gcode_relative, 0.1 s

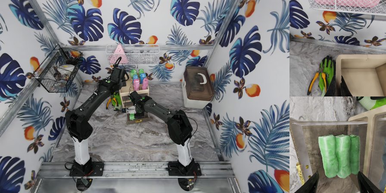R 360 0 103, 32 21 -92, 93 11 34, 67. L 521 129 274, 81 15 -57, 18 -98 -1, 8. Camera -116 -58 886, 62 0 -78, 0 -100 0

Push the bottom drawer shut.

T1 G91 G1 X-2.3 Y-1.1 Z4.5 A2.6 B-1.6 C-2.9 S67.5
T2 G91 G1 X0.0 Y0.0 Z0.0 A0.0 B0.0 C0.0 S0.0
